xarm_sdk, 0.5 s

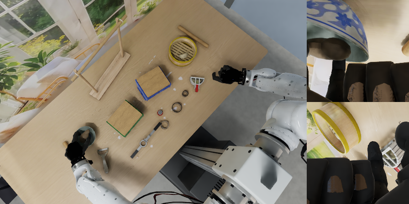R 250 -398 77, 27 0 -96, -87 -43 -24, 27, tips -7 -134 177, 0 -180 182, 3 -140 115, 13 -136 104, 23 -130 90. L 572 352 59, 19 -76 -63, 94 32 -10, 35, tips -31 127 185, -30 186 186, -9 137 114, 2 136 103, 13 133 91. Camera 287 129 1130, 12 -16 -98, -75 -66 1
right.set_servo_cartesian([250.4, -398.5, 76.5, -166.1, -6.8, -65.4])
right.set_gripper_position(237)
right.move_thumb(-6.6, -134.3, 177.2)
right.move_index(-0.1, -180.5, 182.0)
right.move_middle(3.4, -139.5, 114.5)
right.move_ring(12.7, -136.3, 103.7)
right.move_little(22.6, -130.2, 90.4)
left.set_servo_cartesian([571.7, 351.9, 59.1, -170.7, 50.6, 116.2])
left.set_gripper_position(322)
left.move_thumb(-31.3, 127.0, 184.5)
left.move_index(-30.3, 185.9, 186.0)
left.move_middle(-8.7, 136.8, 113.8)
left.move_ring(2.0, 135.7, 103.1)
left.move_little(12.9, 132.6, 90.6)

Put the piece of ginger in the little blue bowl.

right.set_servo_cartesian([251.3, -399.9, 77.0, -165.9, -6.8, -65.6])
right.set_gripper_position(255)
right.move_thumb(-6.6, -134.2, 177.2)
right.move_index(0.0, -180.3, 181.9)
left.set_servo_cartesian([569.4, 352.4, 50.1, -170.0, 50.2, 116.9])
left.set_gripper_position(139)
left.move_thumb(-31.7, 127.2, 184.5)
left.move_index(-30.6, 186.2, 186.0)
